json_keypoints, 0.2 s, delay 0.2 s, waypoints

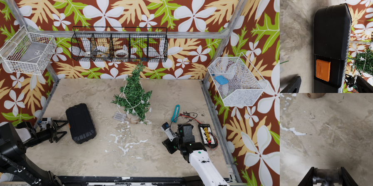R 237 -227 60, 48 35 -80, 59 -81 0, 45. L 317 357 52, 63 -67 -40, 21 -35 91, 90. Camera -104 -75 877, 64 0 -77, 0 -100 0
{"right": {"points": [178.8, -269.0, 156.7, 217.6, -200.5, 60.4, 255.8, -253.5, 60.2]}, "left": {"points": [241.6, 437.0, 100.4, 328.3, 337.5, 102.7, 304.8, 375.9, 1.9]}}

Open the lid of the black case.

{"right": {"points": [177.9, -258.2, 156.4, 219.7, -193.1, 60.1, 253.4, -240.8, 60.2]}, "left": {"points": [255.1, 416.9, 97.3, 340.4, 315.9, 99.1, 319.0, 356.8, -1.6]}}
